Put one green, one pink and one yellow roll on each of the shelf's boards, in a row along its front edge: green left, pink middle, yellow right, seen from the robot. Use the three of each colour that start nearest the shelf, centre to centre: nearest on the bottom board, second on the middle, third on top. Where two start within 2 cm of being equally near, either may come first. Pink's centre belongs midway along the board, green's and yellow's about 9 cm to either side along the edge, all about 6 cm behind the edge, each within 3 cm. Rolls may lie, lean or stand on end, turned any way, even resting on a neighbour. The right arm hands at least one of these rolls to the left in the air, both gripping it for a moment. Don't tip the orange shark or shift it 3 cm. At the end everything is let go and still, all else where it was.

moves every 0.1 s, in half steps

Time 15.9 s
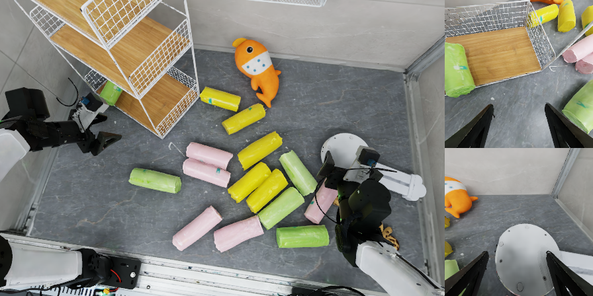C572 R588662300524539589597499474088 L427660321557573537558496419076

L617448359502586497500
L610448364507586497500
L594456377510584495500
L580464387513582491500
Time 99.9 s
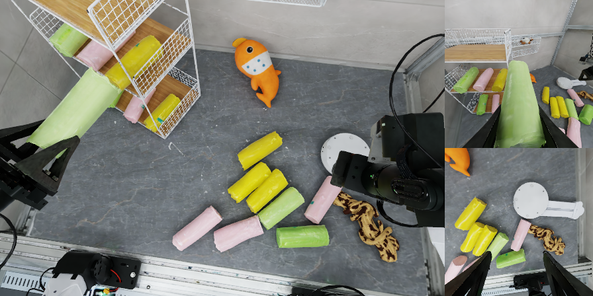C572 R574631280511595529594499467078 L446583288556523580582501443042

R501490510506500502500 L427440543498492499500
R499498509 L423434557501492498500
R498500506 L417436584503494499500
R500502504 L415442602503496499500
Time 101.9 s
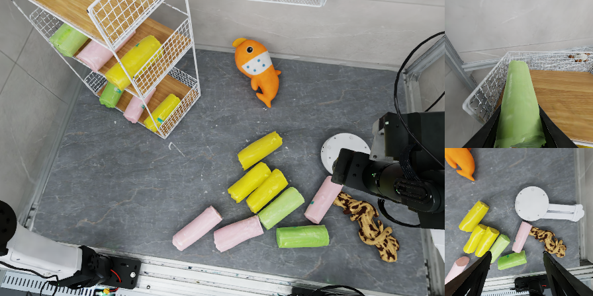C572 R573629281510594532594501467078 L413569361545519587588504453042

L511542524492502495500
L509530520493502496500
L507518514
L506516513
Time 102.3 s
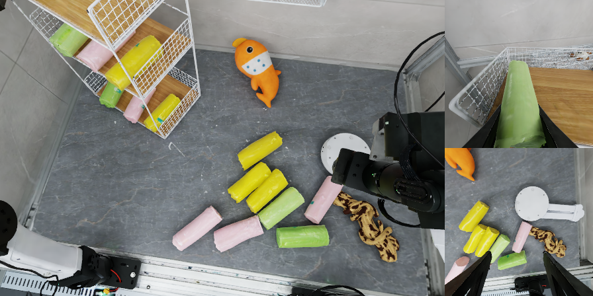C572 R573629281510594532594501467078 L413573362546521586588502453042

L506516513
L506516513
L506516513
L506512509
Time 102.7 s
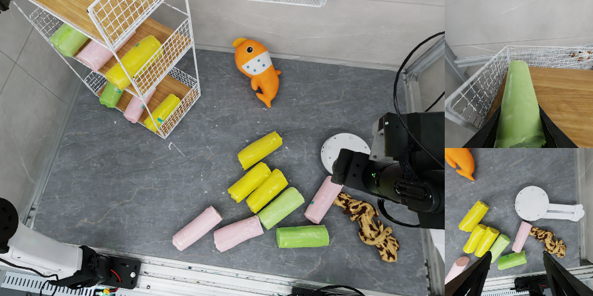C572 R573630281510594532594501467078 L414574364546521586588501452042

L502506504
hold
hold
hold
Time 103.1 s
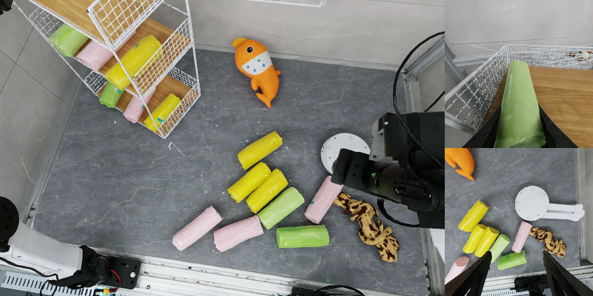C572 R573630281510594532594501467079 L414575364547521586588500452042

L498500499500500500531
L500500500500500500531
L499500497500500500518
L499502497
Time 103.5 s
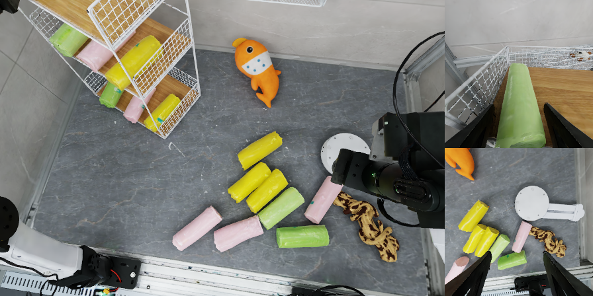C572 R573630281510594532594501467079 L414574364547521586588501452073

L499504497
L499504497
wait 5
L502498497
L502498497
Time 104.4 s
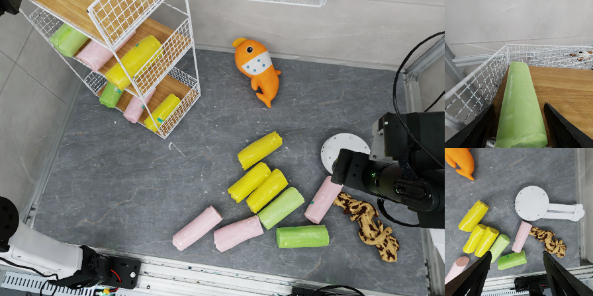C572 R573630281510594532594501467079 L414575364547521586588500452073

L502498497
L502496497
L502494497
L499494497
L499494497
L500494496
L500492478494502498500
L497490457489506498500
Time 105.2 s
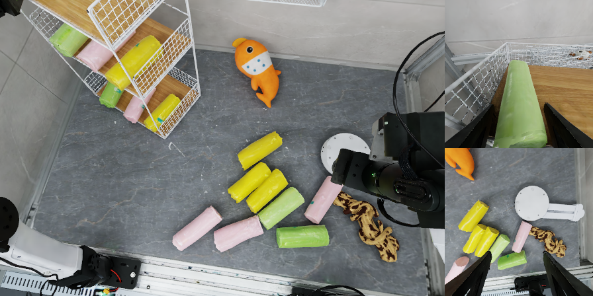C572 R573630281510594532594501467079 L414576363547523585588498452073

L486470434492506497500
L471448417498506499500
L464442415503502502500
L470446421507502504500
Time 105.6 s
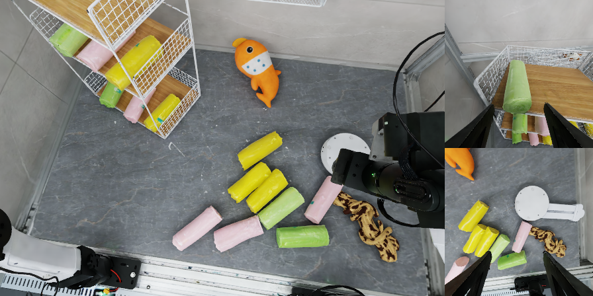C572 R573630281510594532594501467079 L409569352547523585588497452073

L500480426498504503500
L522508429491504503500
L553542422480506501496
L573560416473506501500
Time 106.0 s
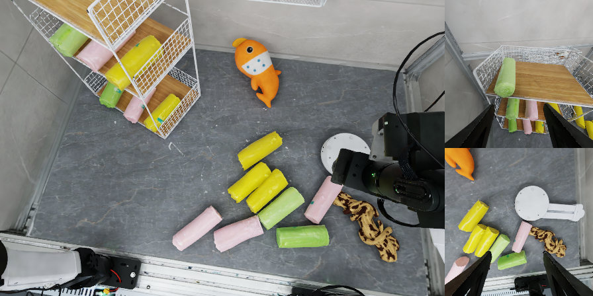C572 R573630281510594532594501467079 L413568339548526583587496451071

L594570410470508502500
L605572408470510502500
L605578411469512504500
L605580415467512503500
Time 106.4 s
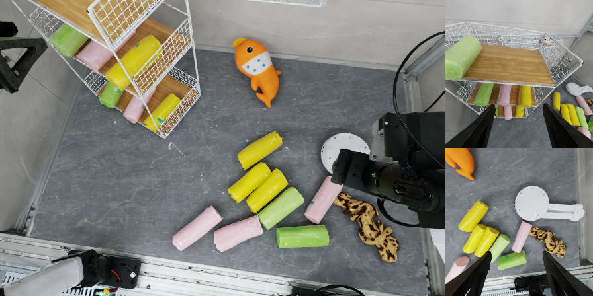C572 R573630281510594532594501467079 L433576322556537574582490443070

L604586424467514503500
L603592429467516503500
L603596440469520504500
L603594452472520503500
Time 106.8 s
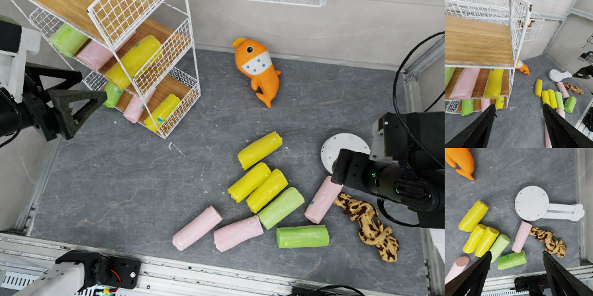C572 R573630281510594532594501467079 L451587309565545561574483435070

L607598474476520504500
L613598495482516502500
L616600516486514503500
L617600528490512501500
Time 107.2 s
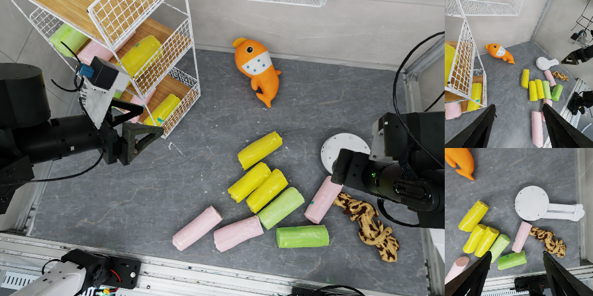C572 R573630281510594532594501467079 L473605301573555541562474426070

L619608541489510502500
L621616545489510502500
L622616548489510502500
L619618548489510502500
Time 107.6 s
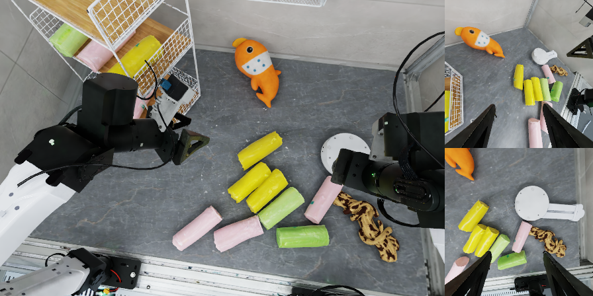C572 R573630281510594532594501467079 L492624304575561528555467423070

L617622547488510504500
L615628543488510504500
L611624538490508505500
L610612540491508503500
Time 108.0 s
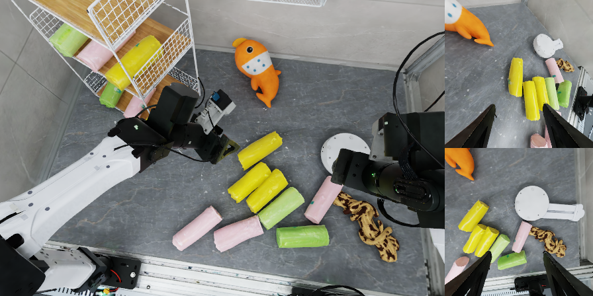C572 R573630281510594532594501467079 L509648307572568514551461424070

L597590539496506502500
L587578535496506502500
L561566523498504503500
L545560515498502503500
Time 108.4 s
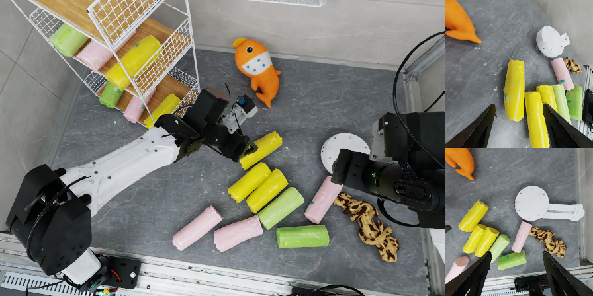C572 R573630281510594532594501467079 L520659310572569509549459423070

L525542509
L515528510
L511518512
L511516512
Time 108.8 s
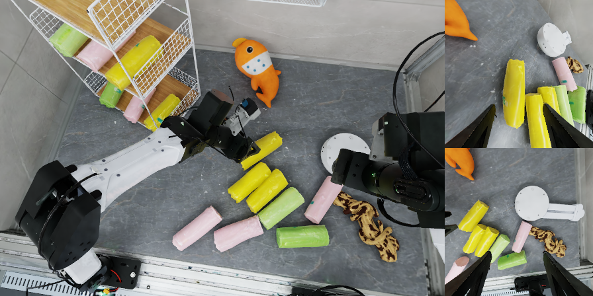C572 R573630281510594532594501467079 L522662309572569508549458423070

L510518511
L510518511
L507516507
L504512505
